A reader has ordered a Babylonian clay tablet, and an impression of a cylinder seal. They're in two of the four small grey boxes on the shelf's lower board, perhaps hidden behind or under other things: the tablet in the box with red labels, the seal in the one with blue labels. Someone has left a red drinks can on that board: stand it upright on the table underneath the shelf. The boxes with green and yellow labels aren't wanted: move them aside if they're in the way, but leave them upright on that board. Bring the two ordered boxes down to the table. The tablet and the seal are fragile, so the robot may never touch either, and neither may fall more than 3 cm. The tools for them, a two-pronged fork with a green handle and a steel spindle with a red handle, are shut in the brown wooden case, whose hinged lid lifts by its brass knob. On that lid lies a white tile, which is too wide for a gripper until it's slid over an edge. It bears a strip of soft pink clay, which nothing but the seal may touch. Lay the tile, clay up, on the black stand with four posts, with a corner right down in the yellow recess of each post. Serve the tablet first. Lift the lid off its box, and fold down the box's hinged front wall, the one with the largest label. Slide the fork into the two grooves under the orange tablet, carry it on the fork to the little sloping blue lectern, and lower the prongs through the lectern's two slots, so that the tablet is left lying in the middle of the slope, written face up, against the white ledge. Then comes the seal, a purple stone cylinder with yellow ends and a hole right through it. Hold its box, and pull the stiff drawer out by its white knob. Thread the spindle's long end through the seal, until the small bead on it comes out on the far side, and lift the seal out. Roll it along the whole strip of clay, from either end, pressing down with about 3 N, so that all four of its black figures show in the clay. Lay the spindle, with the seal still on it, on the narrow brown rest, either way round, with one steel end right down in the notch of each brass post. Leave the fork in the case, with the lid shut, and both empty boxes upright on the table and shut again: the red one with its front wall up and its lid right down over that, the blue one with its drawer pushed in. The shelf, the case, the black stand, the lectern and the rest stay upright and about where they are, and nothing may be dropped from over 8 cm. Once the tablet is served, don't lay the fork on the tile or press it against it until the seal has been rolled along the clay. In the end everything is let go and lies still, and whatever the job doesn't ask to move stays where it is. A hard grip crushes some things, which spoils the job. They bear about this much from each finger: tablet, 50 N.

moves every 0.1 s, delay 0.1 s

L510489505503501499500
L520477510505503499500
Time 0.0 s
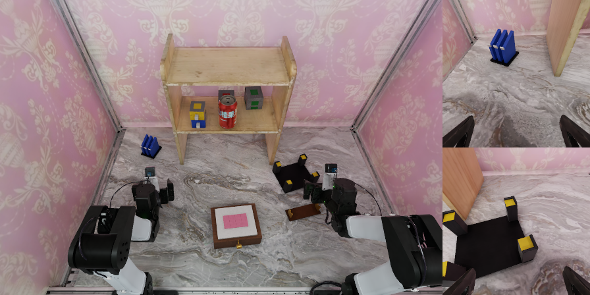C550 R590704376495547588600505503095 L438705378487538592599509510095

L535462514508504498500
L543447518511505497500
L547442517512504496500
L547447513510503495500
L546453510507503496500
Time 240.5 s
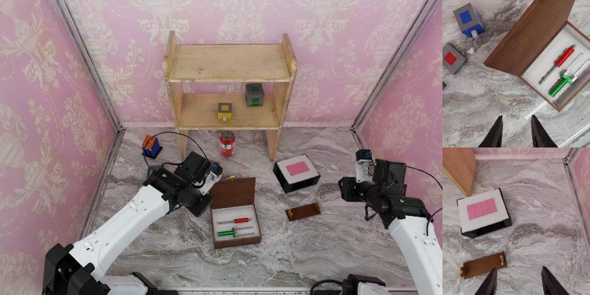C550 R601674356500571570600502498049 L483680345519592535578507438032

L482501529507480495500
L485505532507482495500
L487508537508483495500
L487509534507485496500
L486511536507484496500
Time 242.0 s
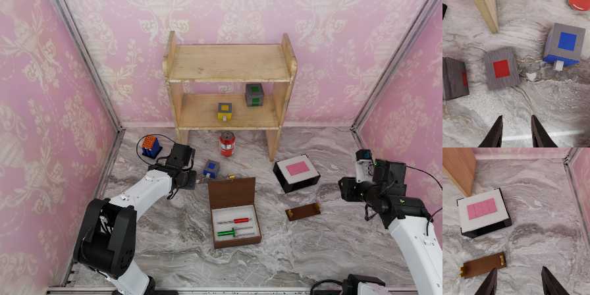C550 R601674356500571570600502498049 L466703378501587550600503492032

L488497537511487496500
L489496532510488497500
L491494528509490497500
L493494524508492498500
L494494521507494498500
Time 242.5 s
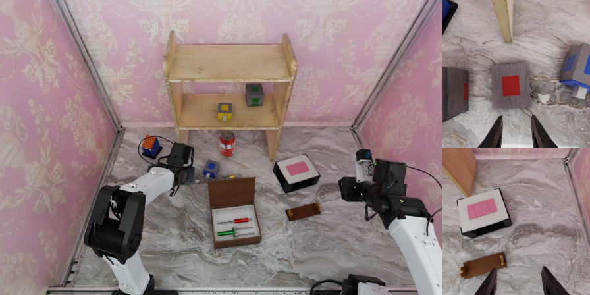C550 R601674356500571570600502498049 L463707385498585553600501502032

L494494519506495498500
L495495518506495498500
L495495518506495499500
L496496517506495499500
L496495516506496499500
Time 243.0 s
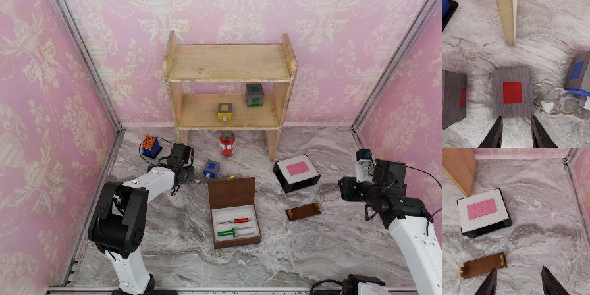C550 R601674356500571570600502498049 L462710387497584554600501504032

L496492515506496499500
L496490513505496499500
L495491512505496499500
L495491511504497499500
L495491511504497499500
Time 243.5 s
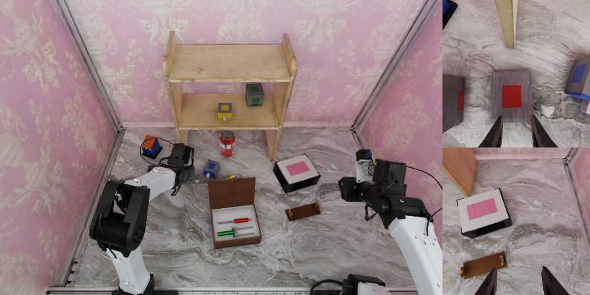C550 R601674356500571570600502498049 L462710388497583555600500505032

L496491510504497499500
L498493508503498500500
L499497504
hold
hold
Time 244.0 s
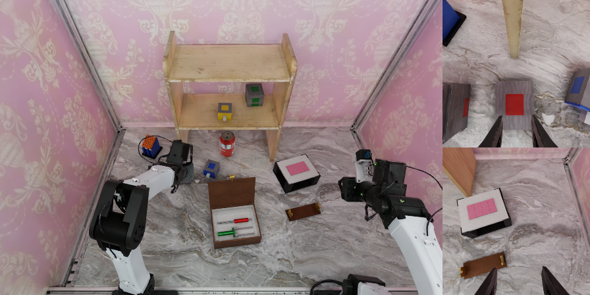C550 R601674356500571570600502498049 L461708391496581558600499508032

hold
hold
L500500499500500500540
L500500499500500500540
L500500499500500500538
L500500499500500500518
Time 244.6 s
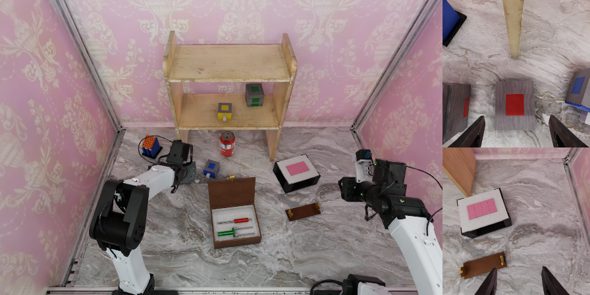C550 R601674356500571570600502498049 L461708391496582558600500508076

L500500499500500500509
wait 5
L500504500
L499506502
L499510503
L498514503
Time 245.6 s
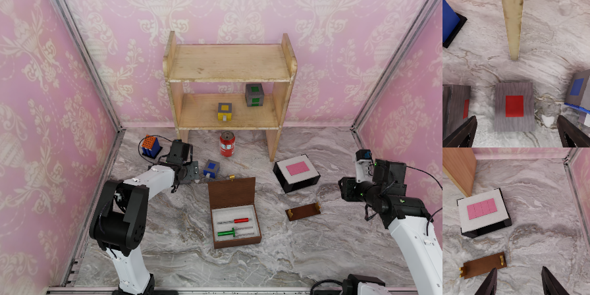C550 R601674356500571570600502498049 L462708392496581559600499508089

L497517503
L497517502
L498517501
L499517501
L499517500
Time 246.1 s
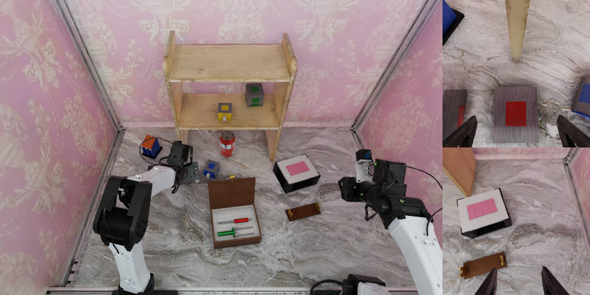C550 R601674356500571570600502498049 L461713393496581559600499509089

L499517500
L499514498
L500513498
L500514498
L500513498
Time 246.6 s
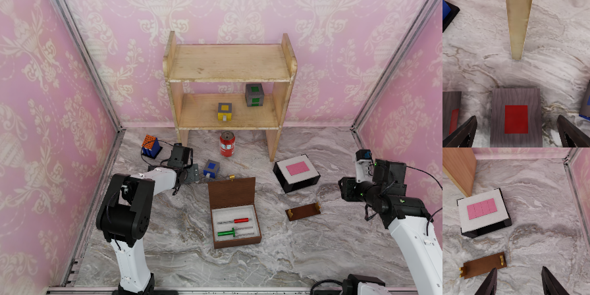C550 R601674356500571570600502498049 L461716394496581559600499509089

L500514497
L500514497
L499512497
L499510497
L500508497
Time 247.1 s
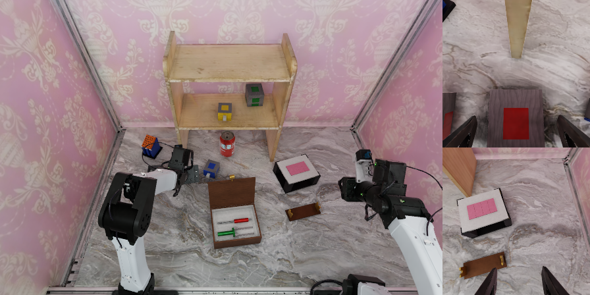C550 R601674356500571570600502498049 L461718394496581559600499509089

L500507497
L500507497
L500507497
L500507497
L500505497
L500503498
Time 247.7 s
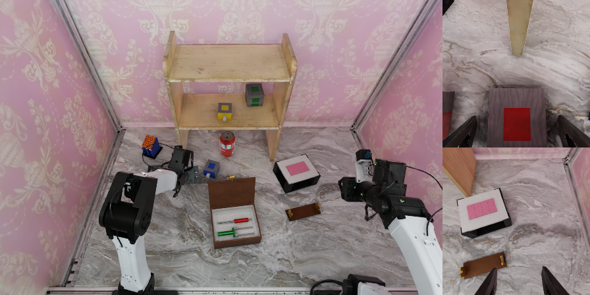C550 R601674356500571570600502498049 L460720394495581558600500509089

hold
hold
hold
hold
L500500500500499500468
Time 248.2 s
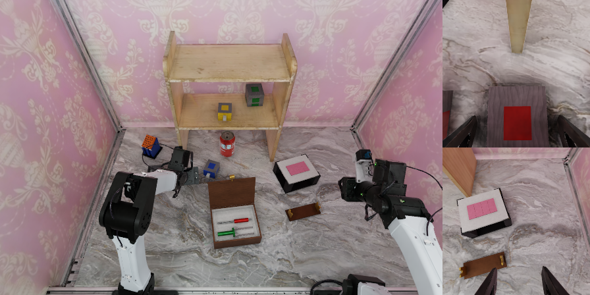C550 R601674356500571570600502498049 L460720393496582558600499508089

L500500500500499500468
L500500500500499500483
hold
hold
hold
L500499500500499500506
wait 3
L499495500
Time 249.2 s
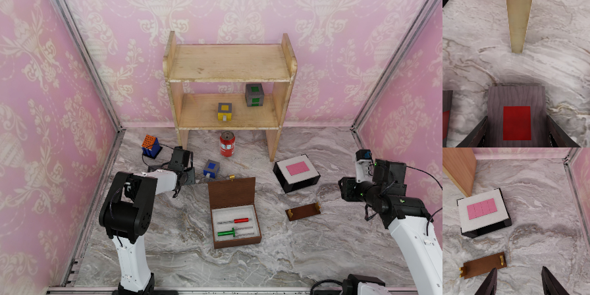C550 R601674356500571570600502498049 L460720393496582558600499508061

L500491500
L500487500
L500482500
L500479500
L500475501
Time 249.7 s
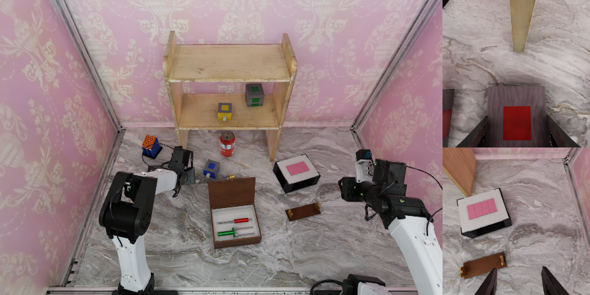C550 R601674356500571570600502498049 L460720393495582556600500509061

L500475502
L500476504503500499500
L501478505504501499500
L502479505504501499500
L502479505504501499500
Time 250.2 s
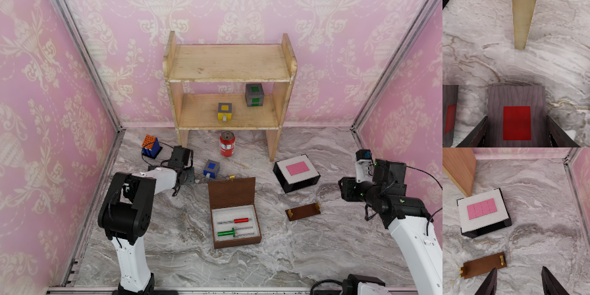C550 R601674356500571570600502498049 L460719392495584554600501509061

L502479505504501499500
L502481506504501499500
L502488505503501499500
L501497501
L501503498
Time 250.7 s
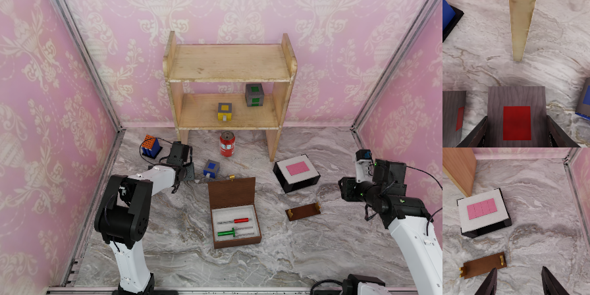C550 R601674356500571570600502498049 L460713394495581558600499509061

L501503498
L501503499
L500503498
L500503499
L500503499
L500502499
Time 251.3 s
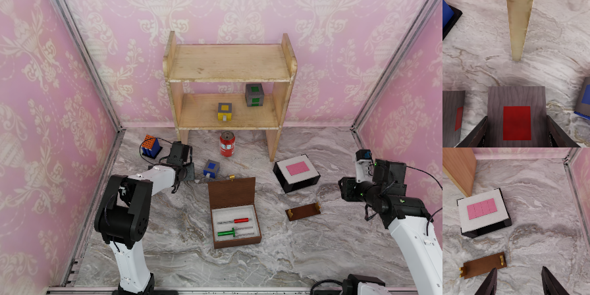C550 R601674356500571570600502498049 L461713394496581558600499508061

L500502499
L500502499
L500502499
L500502499
L500502499
L499502499
L499502499
L500502499
L500502499
L495493492502499503500
L490484486504499505500
L484471479507499507500
L480456480512498508500
L477453478515498510500
L474458474516498512500
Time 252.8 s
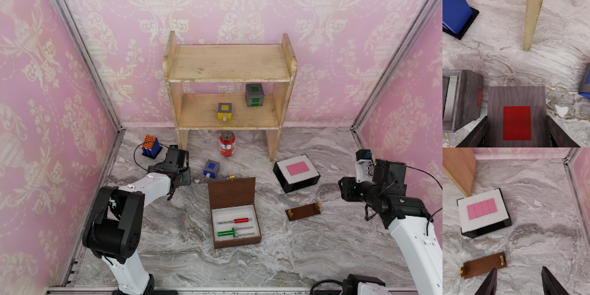C550 R601674356500571570600502498049 L456707385492579561600504509061

L472469472515498514500
L473474473514497514500
L475477478514497513500
L481479487512498510500
L481487494510498508500
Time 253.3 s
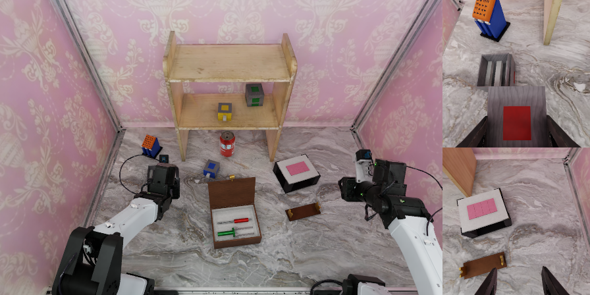C550 R601674356500571570600502498049 L447699371480567571598518510061

L482493500509498507500
L481499501508498506500
L484498502507499505500
L490491505508499503500
L494488510507499502500
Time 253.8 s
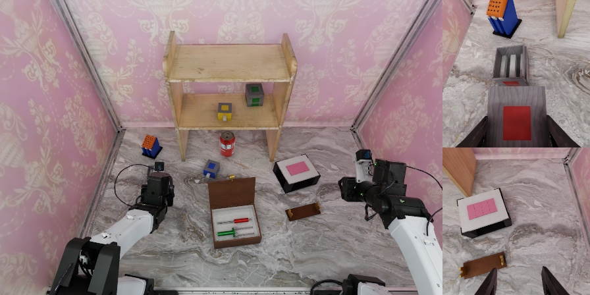C550 R601674356500571570600502498049 L441701368475564573596524511061

L496488513506499500500
L495490515505499500500
L496492516504499499500
L498492519504500499500
L500490518504500498500
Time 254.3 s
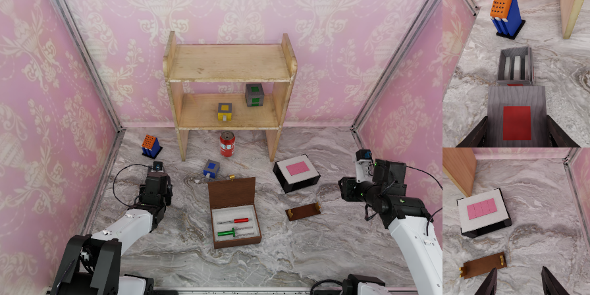C550 R601674356500571570600502498049 L439702370474564572596526512061

L500489516505500498500
L501488513505500498500
L501489511505500499500
L501489511505500499500
L501489510505500499500
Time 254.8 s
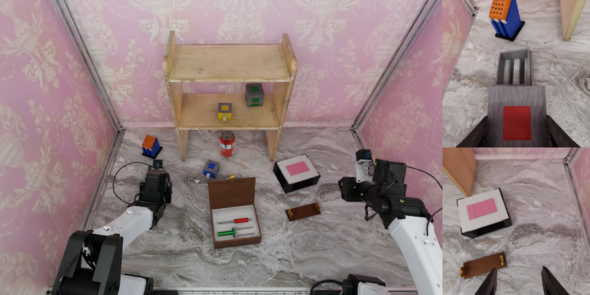C550 R601674356500571570600502498049 L439702371475564573596525512061

L500491509504500499500
L500494506503500499500
L500497503
hold
hold
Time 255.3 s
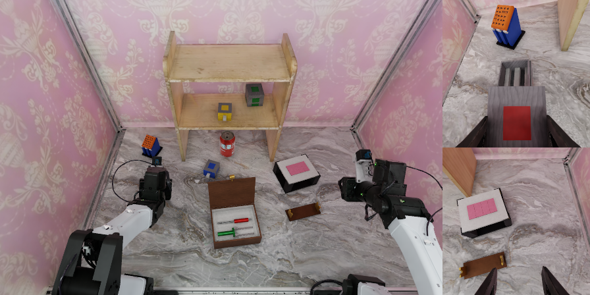C550 R601674356500571570600502498049 L440699374476561575596523512061

hold
L499502506
L498504512
L497506518501500501500
L498506520
L498505520
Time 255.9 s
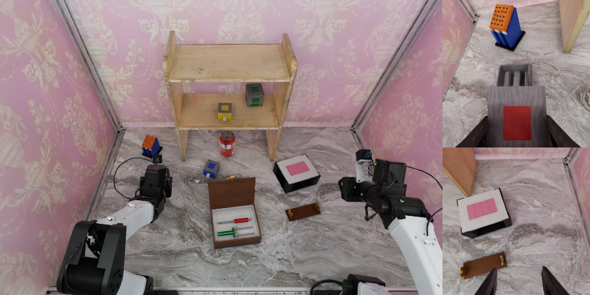C550 R601674356500571570600502498049 L439702378475562575596524513061

L498503520
L498501516
L497500512501501499500
L497501508499501499500
L497501505
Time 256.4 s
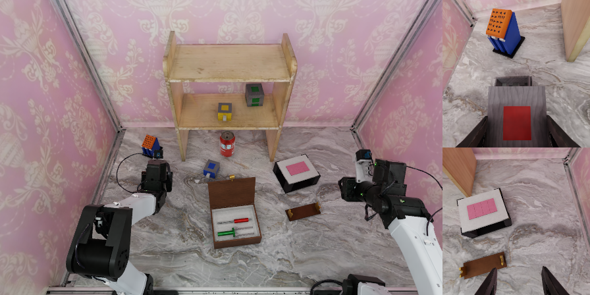C550 R601674356500571570600502498049 L438703384475561575596523513061

L498504504497501498500
L498507503496502498500
L498508502495501498500
L498509501494501498500
L498510501493502498500
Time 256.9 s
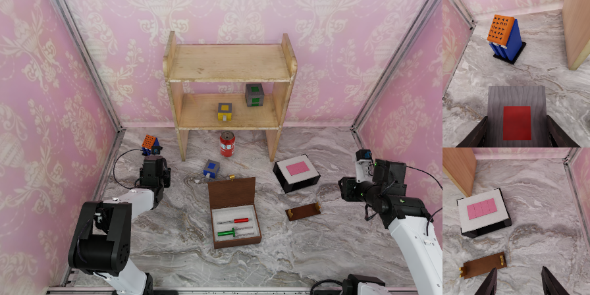C550 R601674356500571570600502498049 L437702388478561576597521512061

L498509499494501498500
L499509496495501499500
L501509494495501499500
L501509494495501500500
L501508494496500500500
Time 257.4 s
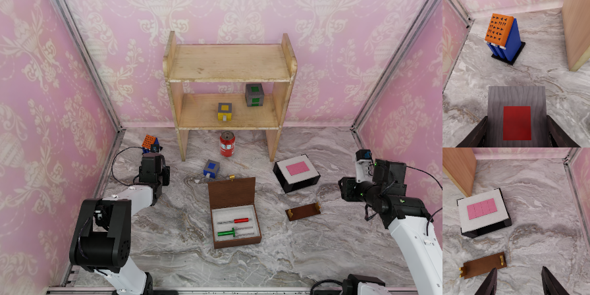C550 R601674356500571570600502498049 L436702389479563575598519511061

L500507495496500500500
L500506496497500500500
L500505497
L500503498
hold
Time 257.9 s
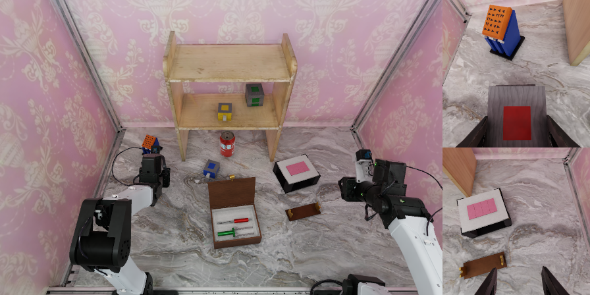C550 R601674356500571570600502498049 L436704388479566573598520510061

hold
hold
L497501503499500499500
L494502507498501497500
L492503508497501496500
L493502508496501495500
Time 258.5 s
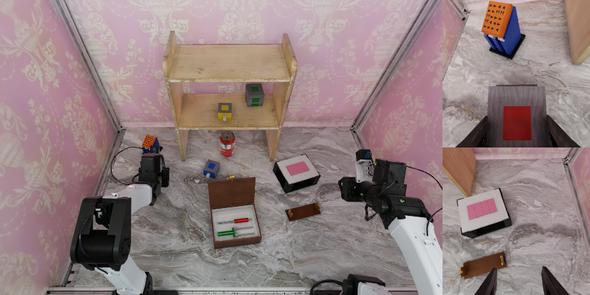C550 R601674356500571570600502498049 L434705389480567571598518510061

L498502505496502495500
L500503503495502495500
L500504501495502494500
L500504500495502494500
L500504500495501494500
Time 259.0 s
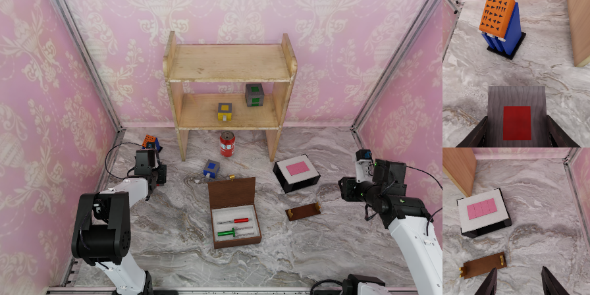C550 R601674356500571570600502498049 L433706390486572568599512508061

L500504500495501494500
L500505500495500494500
L500505500495500494500
L500505500495500493500
L500505500495500493500
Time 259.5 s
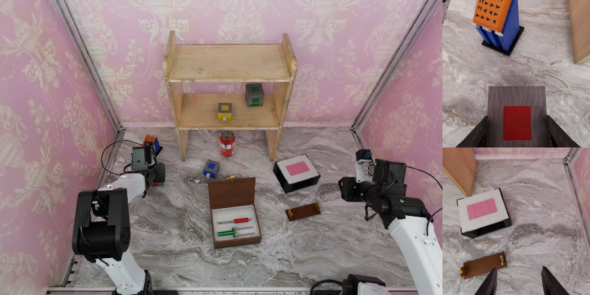C550 R601674356500571570600502498049 L433707391491577564600507506061

L500505499495499493500
L501505499496499493500
L501504499497499495500
L501503499498499496500
L501503499498499497500
